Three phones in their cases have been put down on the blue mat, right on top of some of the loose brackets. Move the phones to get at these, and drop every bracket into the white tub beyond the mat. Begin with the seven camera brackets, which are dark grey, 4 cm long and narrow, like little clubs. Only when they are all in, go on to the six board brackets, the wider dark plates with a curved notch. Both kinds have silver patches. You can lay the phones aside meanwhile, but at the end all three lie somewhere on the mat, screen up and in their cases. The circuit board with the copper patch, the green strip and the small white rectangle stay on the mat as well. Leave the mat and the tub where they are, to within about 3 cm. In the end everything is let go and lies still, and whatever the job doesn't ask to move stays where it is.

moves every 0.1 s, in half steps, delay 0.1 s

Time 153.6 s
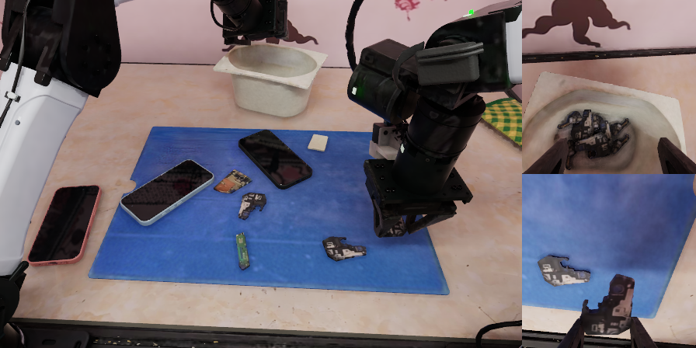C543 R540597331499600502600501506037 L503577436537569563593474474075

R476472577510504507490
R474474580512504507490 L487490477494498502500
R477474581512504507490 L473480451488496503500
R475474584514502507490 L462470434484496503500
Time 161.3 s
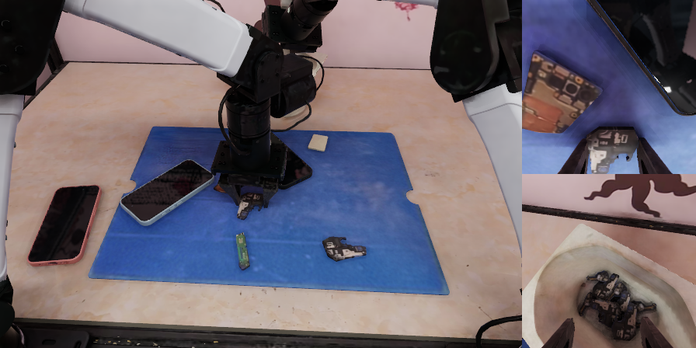C543 R505580434473573563596517521054 L495613353502600501599498488037

L493516490494500502464
L498486492494500502464
L498460492494500502464
L500432492
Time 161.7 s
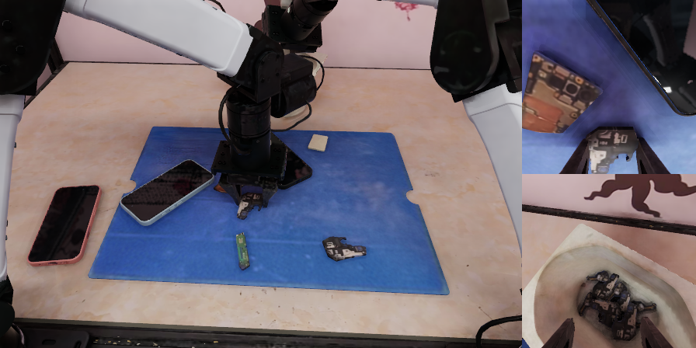C543 R505580434473573563596517521054 L495612354501600501599499488037

L498438492
L493450488
L489466485
L493472488
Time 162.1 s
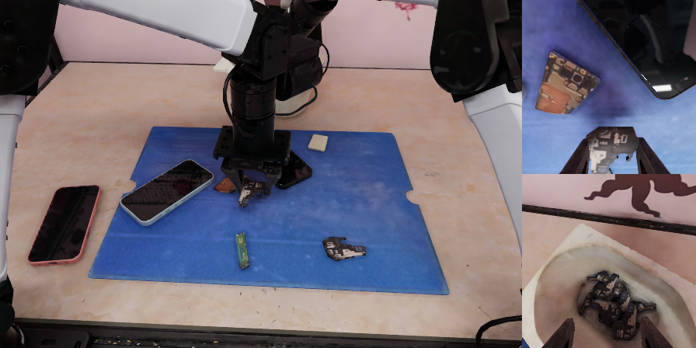C543 R505580434473573563596517521054 L496606354500600499599500488037

L498474492
L500474494
L502474496
L502474496
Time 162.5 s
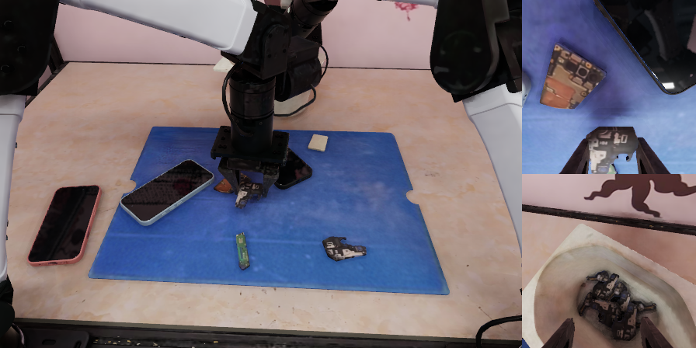C543 R505580434473573563596517521054 L495606353498600498599501488037

L504476496
L502484496
L502496498
hold
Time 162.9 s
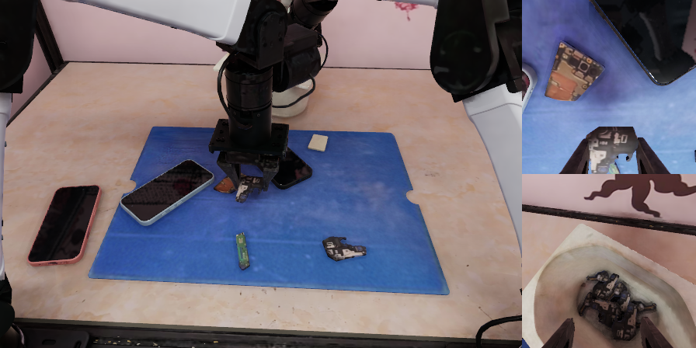C543 R505580434473573563596517521054 L495603353501600499599499488037

L500504498
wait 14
R519488481498498496500 L501486526504498498490
R538476464495496490500 L505468552508496494490
R555466445495492484500 L510454572511494489490
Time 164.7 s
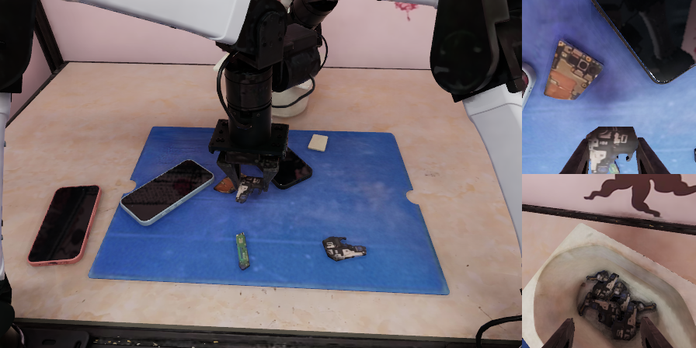C543 R505581433473574562596517521054 L496602353502600499599498488037

R566446436497490482507 L509450588515496487490
R570434434499488482507 L505458584513498489490
R568440432499488482505 L505464580513502489490
R564460424495484478500 L505464582517504489490
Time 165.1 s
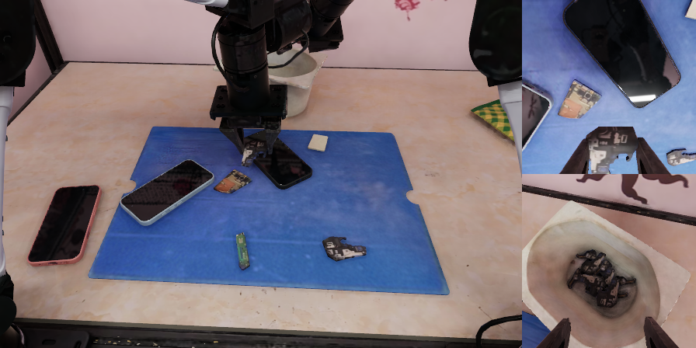C543 R514576424477577559596510525061 L497593366510599507599491492037

R563480418491482476500 L509462586519504487490
R561488416487482475500 L511460590523504487490
R561492412487480475500 L518460597525506485490
R561494410487478475500 L518460599529508484490
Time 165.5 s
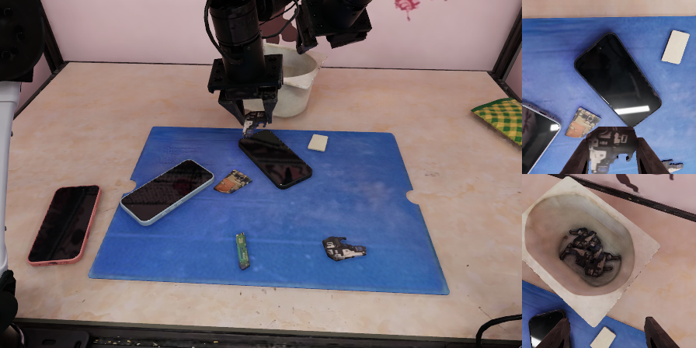C543 R522571414481581555595501532062 L497587377516597516599485491036

R561498406487476475500 L518460603529508484490
R557502407485474475500 L518460605531508484490
R553508405485474475500 L520458609533508484490
R550514401483472475500 L522458607535508484490
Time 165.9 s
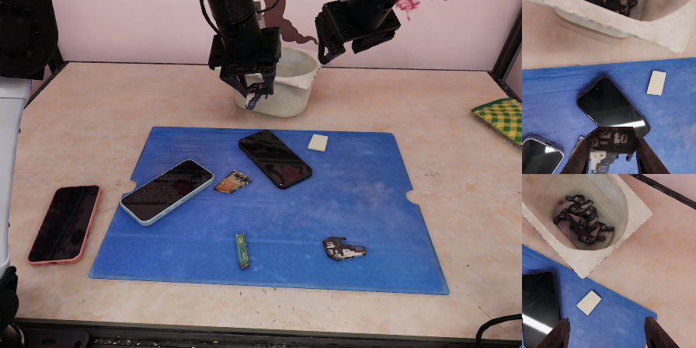C543 R530570401485586549591492542062 L498581390522594527597480488037

R548522397481470475500 L524458609537508486490
R546524399481470475500 L524458613537508486490
R544526399481468477500 L523458617539508486490
R538532400481468477500 L521462619539508488490
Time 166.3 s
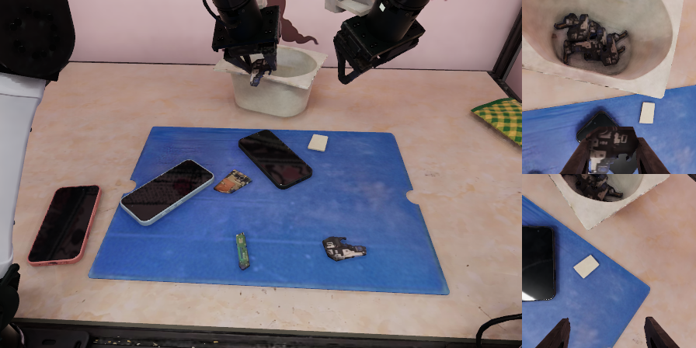C543 R535572388489591541583486554062 L500577403528588538596477483036

R536534400481466479500 L519466621539508488490
R532536402481466479500 L523466621539506488490
R526540400479464481500 L521476619537506490490
R524544398479462481500 L521484617537506490490
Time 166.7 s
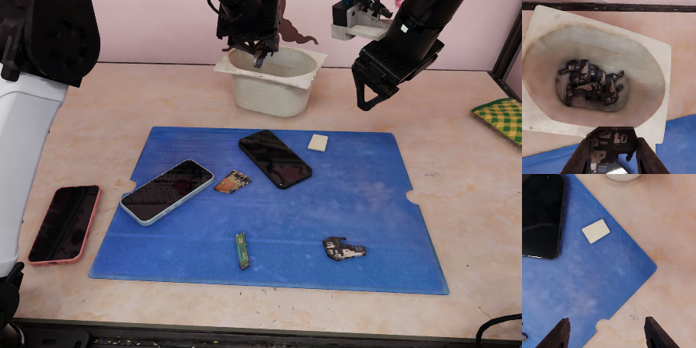C543 R540576375492594533573483567062 L501575418532581549595476478036

R520548397477460481500 L518504603536506492490
R512550393477456481500 L515518591534506492490
R506552393477454483500 L514514569530504492490
R504556394477452483500 L513510553526504493490
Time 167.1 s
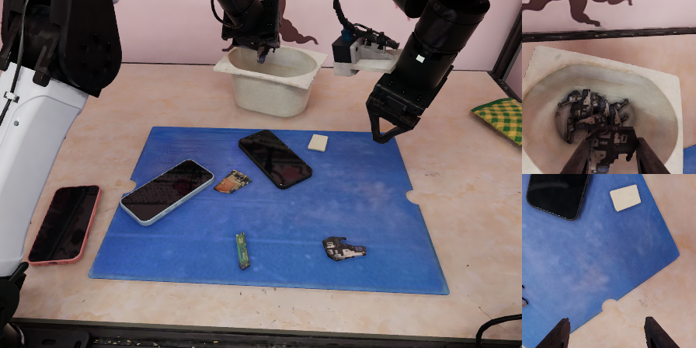C543 R542582362494597525558483580062 L503579430534575556594476475037

R500558396477452483500 L512500541520504493519
R494560400477450485500 L510488535518502493519
R488560402479446485500 L508482534518502495518
R483560407479444485500 L506484532516502495500
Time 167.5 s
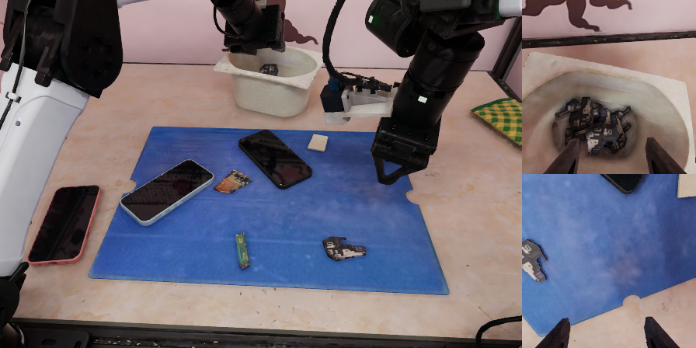C543 R540590349497599515536487592062 L503581432535573559593476473054

R475558415481444487500 L506486528514502495500
R470556426483446489500 L503488526512502495500
R483544445485462491500 L503492524510502497500
R483544453485466489500 L503494518508500498500
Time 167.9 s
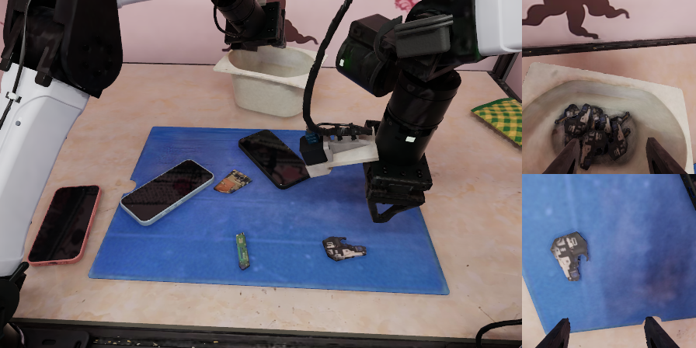C543 R534596338498599510509490599062 L504580434536571561593476472055

R484544457485468489500 L505494510
R483546455485468487500 L506486506
R492542458485472487500 L504484502
R498536464485478489500 L502488500
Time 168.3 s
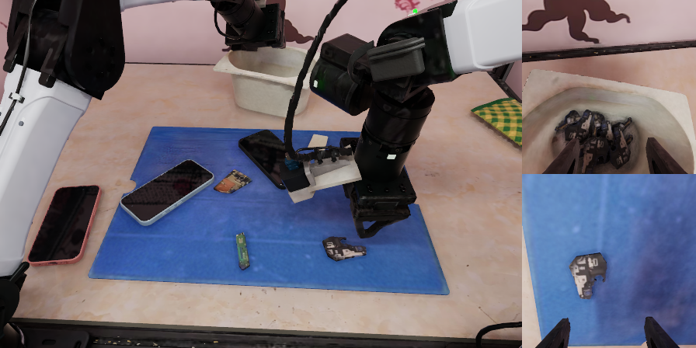C543 R528600335498600508493492599062 L504581436537569562593476471055

R500532468487482489500 L502490498
R500530468487486489500 L502490498
R500528470487486489500 L502490498
R500526472487488491500 L502490498
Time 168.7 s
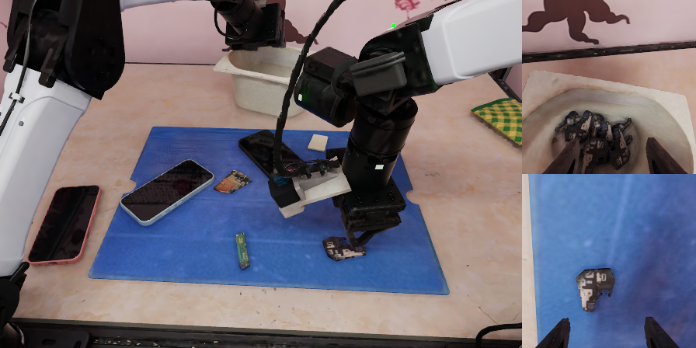C543 R525603333499600507485493599062 L504581436537569563593476471055

R501522474489488491500 L502492498
R501520476489488491500 L502494498
R503516478489490491500 L502494498
R509514479490494493500 L500494498
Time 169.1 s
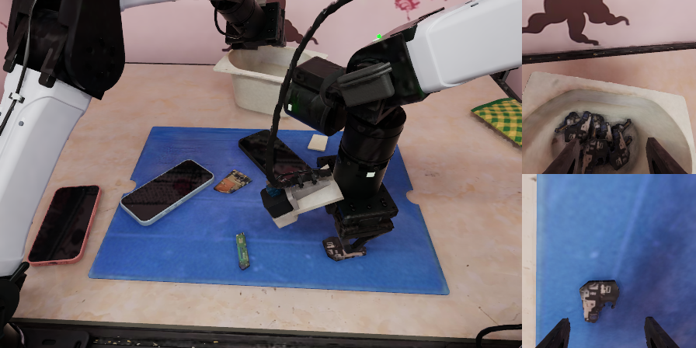C543 R523605332499600506481494598062 L504580436537568563593476471055

R511510481492496492500 L500496498
R511510481492496492500
R513510481492496492500
R513510481492496492500
R513510481492498492500
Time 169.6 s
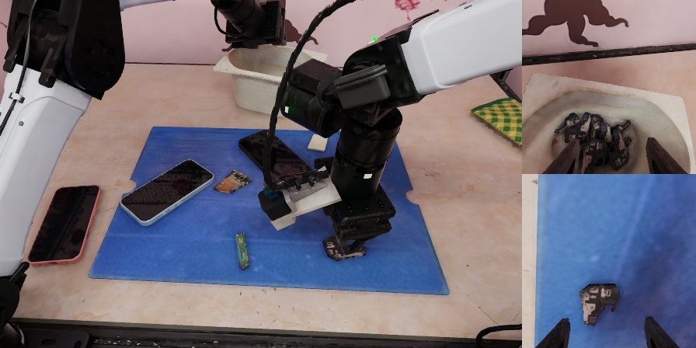C543 R523605331499600506480494598062 L504580436537568563593476471055

R513508483492498492500
R511506485494498494500
R510504491
R506502494
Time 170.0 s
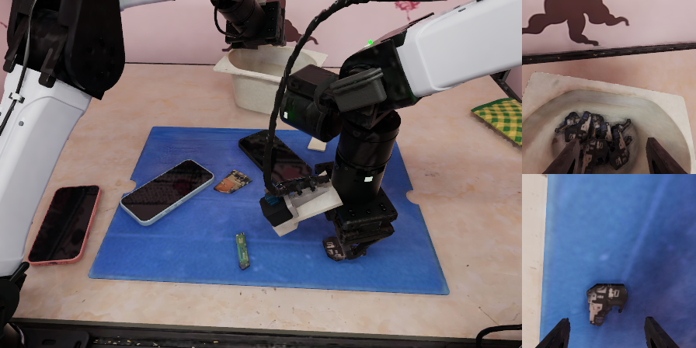C543 R524606330502600503478497598062 L504580436537569563593476471055

R504502496
R504502498
R502502498
hold
R502502498
hold
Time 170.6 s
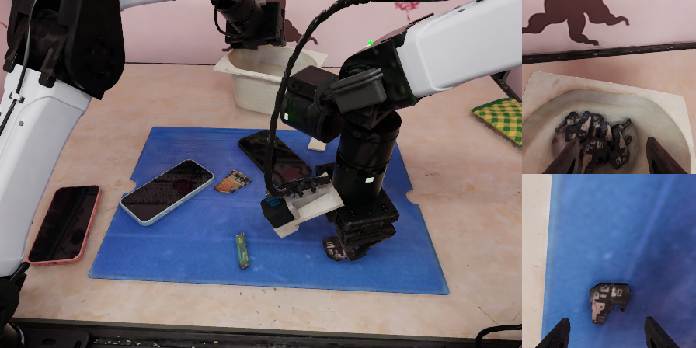C543 R524606329502600502478498598062 L504580436537569563593476471055

hold
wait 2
R502518502
R504534504
R502544506
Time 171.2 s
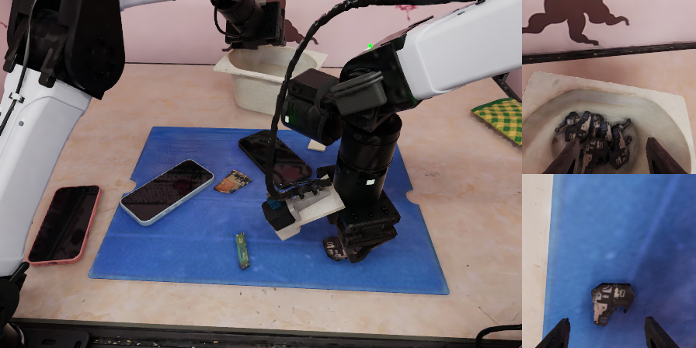C543 R525607329503600502478499598062 L504580436537569563593476471055

R497542510
R491530515504502504500
R489522515504502506500
R491520513504502504500
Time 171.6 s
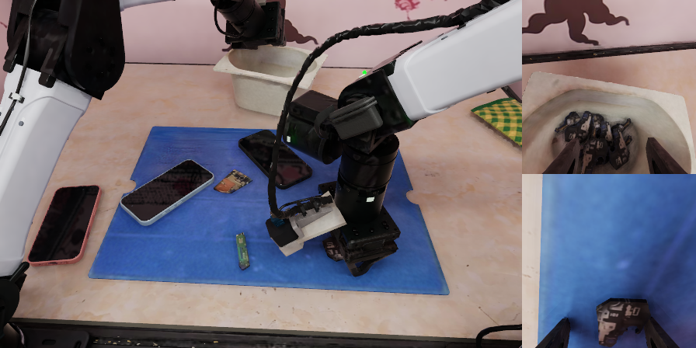C543 R526613327505600500477501597062 L504580436537569563593476471055

R493522512
R495526510
R497528510
R496532508502502504493
R498536506502502504493
